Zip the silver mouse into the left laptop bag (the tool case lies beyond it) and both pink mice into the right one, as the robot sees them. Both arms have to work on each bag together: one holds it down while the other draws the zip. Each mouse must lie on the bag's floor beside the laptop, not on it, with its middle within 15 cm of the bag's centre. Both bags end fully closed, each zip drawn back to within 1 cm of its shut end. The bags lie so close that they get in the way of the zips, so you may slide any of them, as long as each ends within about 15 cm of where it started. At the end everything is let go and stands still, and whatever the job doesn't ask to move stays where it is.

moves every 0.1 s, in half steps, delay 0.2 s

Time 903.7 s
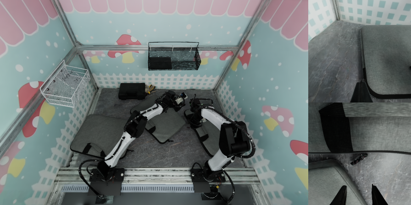C551 R570709362495599510530511405033 L565702406586542528531499405000

R502504501 L505506494
hold
hold
hold
hold
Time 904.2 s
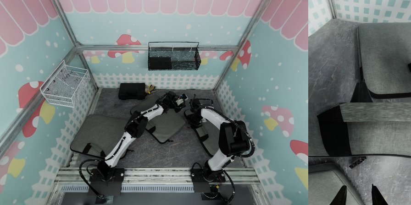C551 R571710362497599510530510405033 L566704405587543525528499404000

R499502502502506501500
R499506504502514501500
R502512507502534501500
R503518510499550502500
R504524511500566500500
R505528514500576500500
R503526515503572500500
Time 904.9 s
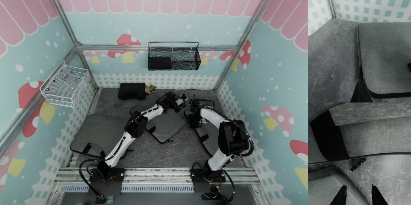C551 R571711362499600509515509402033 L566704405587543525528499404000

R505528514503566500500
R504530511503548500500
R504534505503532500500
R504536501502520501500
R504540495500510500500
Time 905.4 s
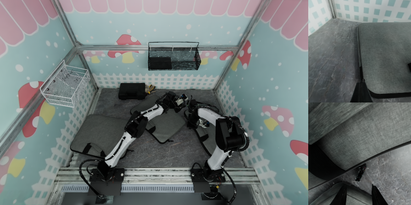C551 R571717366502599510476511403033 L566704405587543525528499404000

R502538494
R502536494
R502526494
R502518494
R505512494498502499495
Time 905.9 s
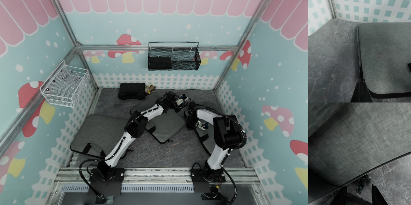C551 R571722366503599510472511405033 L566704405587543525528499404000

R505510491498502499495
R505508491497502500490
R503504492497502500490
R502502497498500499490
R500500497500500500490
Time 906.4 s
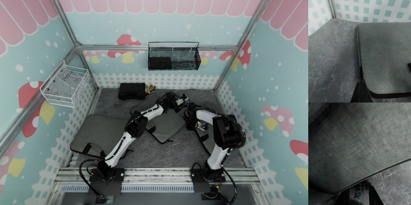C551 R571723365503599510472511405020 L566704405587543525528499404000

R501500496503492500491
R501500496504486501493
R500496497513470500500 L511508493
R499496494517454501500 L521516486
R497496490524438501500 L536532477
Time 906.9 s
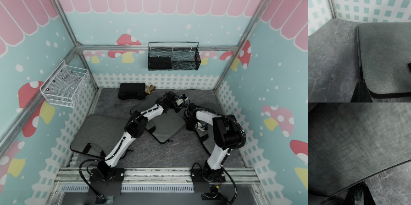C551 R571724364503599511475511404010 L566704405587543525528499404000

R495494494529426502500 L550546468
R492494497529426502505 L551560471
R490494503529428502500 L543570478
R488494509525442504500 L523568493
R489494511521454506500 L510560503
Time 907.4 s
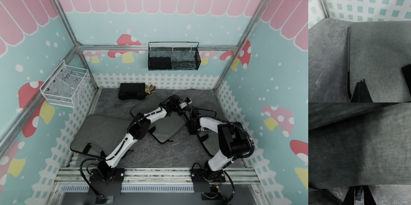C551 R572724359497597523512523403011 L574710397587543523526499403000

R487496513516470505500 L501560508502494501500
R489496514514480505500 L495572506499494504500
R489496514511486506500 L489586501495496509500
R489496514508488506500 L487596497495496514500
R489496514508490506500 L484592495492496514500
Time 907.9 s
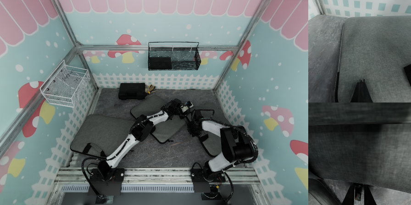C551 R572724359493596527527528408011 L577714397588541524526500403000

R489496514508490506500 L484590495491496515500
R489496514508492506500 L482590494489496517500
R489496514509494505500 L482590494489496517500
R491496515509494505500 L481590492489496517500
R491496515509494505500 L481590492489496517500
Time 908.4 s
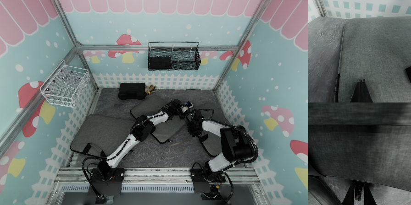C551 R572724359493596527529528408011 L577715397588540524526501403000

R489496514508494506500 L481586492489496517500
R491496515508496506500 L479586491486496517500
R491496515508496506500 L479586491486496517500
R491496515508496506500 L480586490486496517500
R491496505494496501514 L480586490485496519500
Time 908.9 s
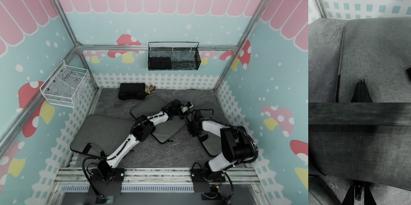C551 R572724359493596527530528409011 L578715398589538525526502403000

R491498495482496496500 L479586488485496519500
R492498494481498498496 L479586488485496519500
R495502486484498498490 L479584488485496519500
R497500488491498498495 L479586488485496519500
R496498495 L479586488485496519500
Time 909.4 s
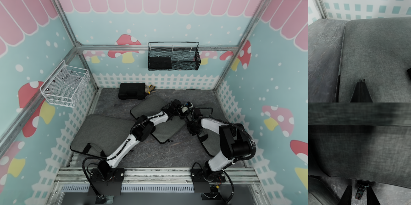C551 R572724359493597522530523407013 L578715398589538525526503404000

R496498495 L479586488485496519500
R496498495 L479586488485496519500
R495498496 L479586488485496519500
R497496498 L477584490485496519500
L477586490485496519500
L479586488485496519500
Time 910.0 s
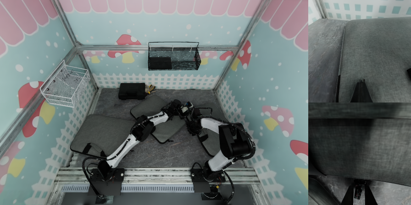C551 R571724359493598520531521407013 L578715398589538525526503404000

R500496503 L479586488485496519500
R501496506 L479586488485496519500
R501496506 L479586488485496519500
R501496506502500501495 L479586488485496519500
R501498506502500501495 L479586488485496519500
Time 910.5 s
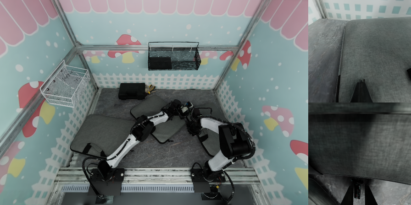C551 R572724358493598519531520407013 L578715398589538525526503404000

R500498503 L477584490485496519500
L479586488485496519500
R502498494 L479586488485496519500
R504498485 L479586488485496519500
R508500473 L479584488485496519500
R512500459 L479584488485496519500
R515500448 L479586488485496519500
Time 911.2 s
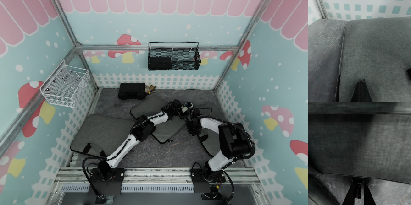C551 R571724358493598519531520407010 L578715398589538525526503404000

R518500441 L477586490485496519500
R518500438491502498500 L477586490485496519500
R518500438487502497500 L477586490484496521500
R519500434481502495500 L477582490485496519500
R522500426476502494500 L477582490485496519500
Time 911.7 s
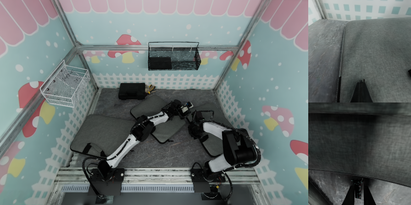C551 R573724353493597522532523408010 L578715398589538525526503403000

R524500420475502493500 L477582490485496519500
R525500416472504493500 L477582490485496519500
R526500411471504492500 L477582490485496519500
R527500410469504491500 L477582490485496519500
R527500407469502491500 L477582490485496519500
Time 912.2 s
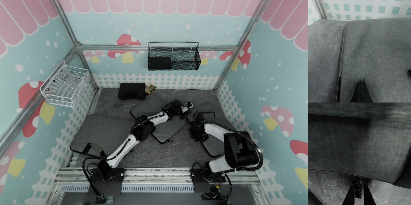C551 R575724347495599516533517407010 L578715398589538525526503403000

R528502405469502491500 L477582490485496519500
R528502402473502492500 L477582490485496519500
R529502401478502493500 L477582490485496519500
R529502401478498498500 L477582490485496519500
R528502402479496501500 L477582490485496519500
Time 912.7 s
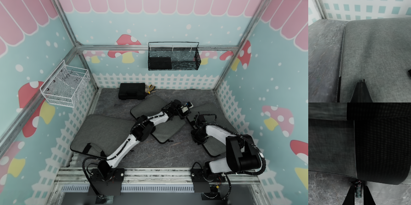C551 R578724339497600509533510406009 L578715398589538525526503403000

R527502410478496506500 L477582490485496519500
R526502414479494507500 L477582490485496519500
R524502420480494510500 L477582490485496519500
R522502426481492508500 L477582490485496519500
R520502432484492508500 L477582490485496519500
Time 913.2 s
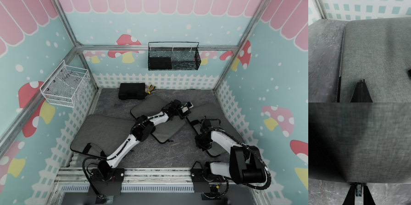C551 R582723328492600504535506406009 L578715398589538525526503403000

R518502438486490505500 L477582490485496519500
R517502442488488506500 L477582490485496519500
R518504448489486504500 L477582490485496519500
R518504451491482505500 L477564490486496517500
R517504455492480504500 L476548489486496517500
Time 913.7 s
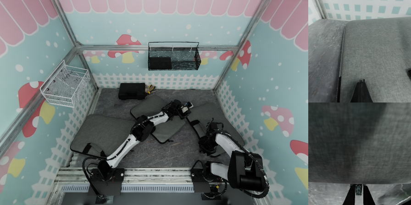C551 R585723319484599497539503408009 L578715398589538525526503403000

R513504464494484501500 L475506486487496513500
R510504475494488498500 L475464480487498510500
R508504481497494498500 L490452434487510510500
R508504483495498496500 L514440391491522505500
R508504483 L533444356494534501500
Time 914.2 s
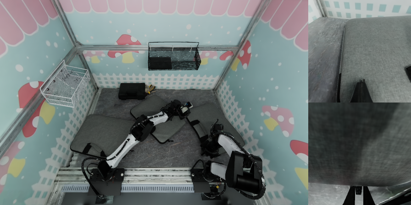C551 R586723316481598494546503411009 L575715396587542525527501404000

R507504485 L557444326498544496500
R507504485 L566454324502548491500
R505504486 L564464337503548490500
R505504491 L547498394502534491500
R503504492 L529530444501522496500
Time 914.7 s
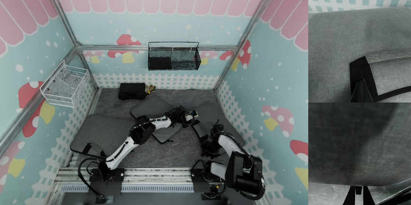C551 R587723315482598493546502411009 L582715372588546508510499401000

R501504496 L510564475499514502500
R500504497 L499596482497510508500
L486608482495506514500
L476620479491504521500
L470620479488502526500
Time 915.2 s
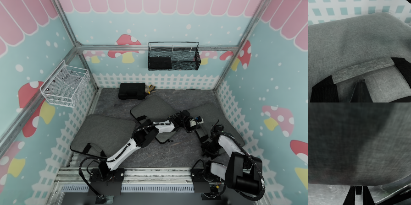C551 R587723314483598492546501411009 L590715363593538500498505400000

L468620480485500529500
L468620480484500531500
L468620480484500531500
L466620481484500531500
L466620481484500531500
L466620481484498531500
L466620481484498531500
R501502496500494500500 L466620481484498531500
R505502491499490502500 L466620481484498531500
R507502485499482502500 L466620481484498531500
R510502480499478502500 L466620481484498531500
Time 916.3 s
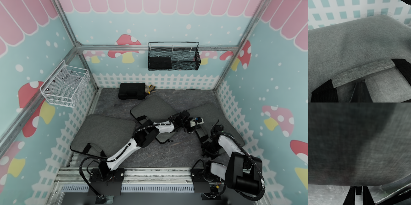C551 R587723313483598492547501412009 L590715363593536499497507400000

R512502479500472500500 L466620481484498531500
R514502478500468500500 L466620481484498531500
R516502479500464500500 L466620481484498531500
R515502481500460500500 L466620481484498531500
R516502482502454501500 L466620481484498531500
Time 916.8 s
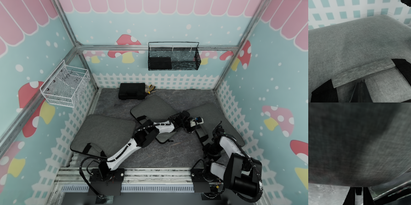C551 R590723309484598489559500419009 L590715363593536499497507400000

R519502482503450500500 L466620481484498531500
R521502483502446501500 L466620481484498531500
R521500486502442501500 L466620481484498531500
R521500489502440501500 L466620481484498531500
R523500490502440501500 L466620481484498531500
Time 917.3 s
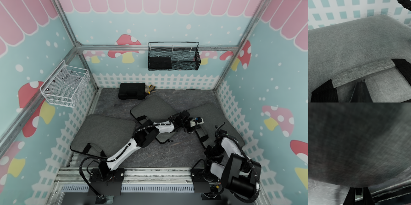C551 R593723306487598485577500436009 L590715363593536499497507400000

R523500493502440501500 L466620481484498531500
R525498494502440501500 L466620481484498531500
R524498496502440501500 L466620481484498531500
R527498498502442501500 L466620481484498531500
R526498502503444502500 L466620481484498531500
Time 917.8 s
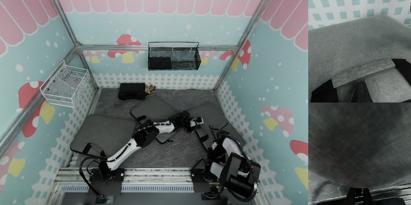C551 R598723303494598481595500469009 L590715363593536499497507400000

R526498505503448502500 L466620481484498531500
R525498507503450502500 L466620481484498531500
R525498510503452502500 L466620481484498531500
R525496510503456502500 L466620481484498531500
R526496512503458502500 L466620481484498531500
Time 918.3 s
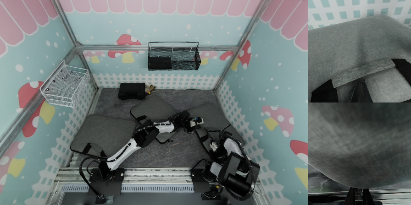C551 R603723302500598480600500498009 L590715363593536499497507400000

R526496515506464502500 L466620481484498531500
R525496517509466502500 L466620481484498531500
R525496520510472503500 L466620481484498531500
R524496521513474503500 L466620481484498531500
R524496521513478503500 L466620481484498531500
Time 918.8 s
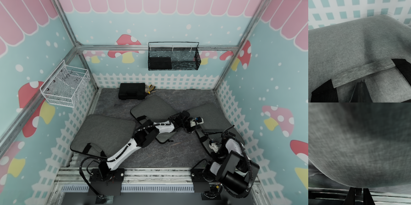C551 R607723302502598481599501517009 L590715363593536499497507400000

R523496523513480503500 L466620481484498531500
R522496524515482504500 L466620481484498531500
R522496524515484504500 L466620481484498531500
R523496526516488505500 L466620481484498531500
R523496526515490504500 L466620481484498531500
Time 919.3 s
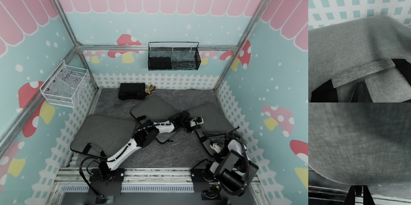C551 R611723303503599486596501528009 L590715363593536499497507400000

R523496526515492504500 L466620481484498531500
R524496524515494504500 L466620481484498531500
R526496525518496504500 L466620481484498531500
R530496526519496502500 L466620481484498531500
R535496527517498501500 L466620481484498531500
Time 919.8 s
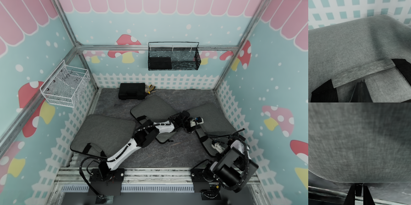C551 R613724305500600491595503531009 L590715363593536499497507400000

R538494527516498499500 L466620481484498531500
R540494526512498497500 L466620481484498531500
R542494525511498493500 L466620481484498531500
R537494521508498493500 L466620481484498531500
R531494519508498493500 L466620481484498531500
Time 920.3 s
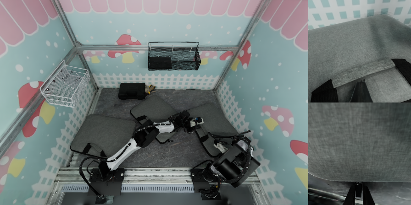C551 R616724306495600496595506531009 L590715363593536499497507400000

R528494517506500492500 L466620481484498531500
R525494514506500492500 L466620481484498531500
R525494514506500492500 L466620481484498531500
R525494514506500492500 L466620481484498531500
R525494514506502492500 L466620481484498531500
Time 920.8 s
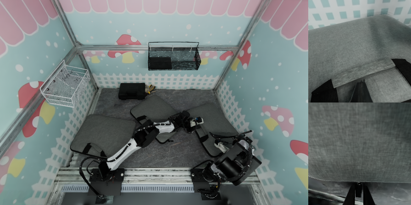C551 R617724307495600497594505532009 L590715363593536499497507400000

R525494514506502492500 L466620481484498531500
R512498507502500497521 L468604483485498526500
R500500500500500500521 L468588485487498523500
R495500504503500502512 L471552488492500517500
R490500510505500506500 L473518492495500509500
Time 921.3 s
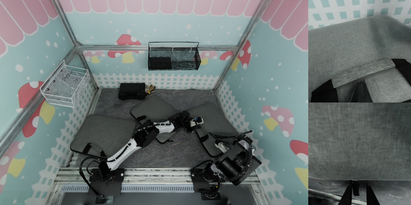C551 R619724306499600495595503532029 L590715363593536499497507400000

R492482514508500506500 L460480489497500508500
R492466517509500505500 L448442485496500505500
R491434521509500502500 L415414495495496506500
R492406527510500497500 L393386510496490505500
R488408526507502498500 L372378537496476505500
